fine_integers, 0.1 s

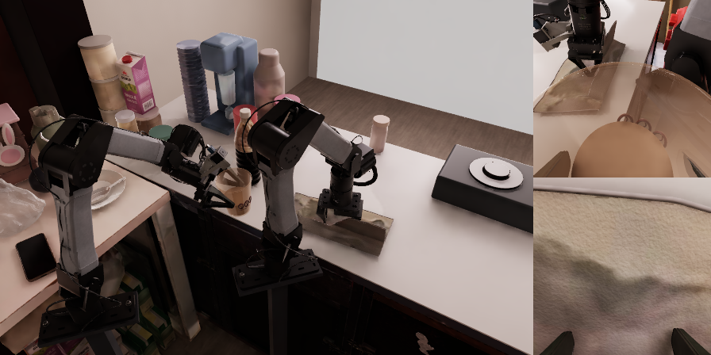R 106 -431 19, 6 -7 -100, -50 -86 3, 70. L 172 -161 136, -47 -79 -39, -86 51 0, 79. Camera -616 -38 837, 75 -20 -63, -28 -96 -2
10632,-43067,1851,29829,-8018,1107,6971,17221,-16137,13614,10044,-17625,6647,7885

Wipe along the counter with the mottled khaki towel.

9733,-41516,1054,30271,-8251,530,7030,17219,-16136,13620,10041,-17625,6651,7854
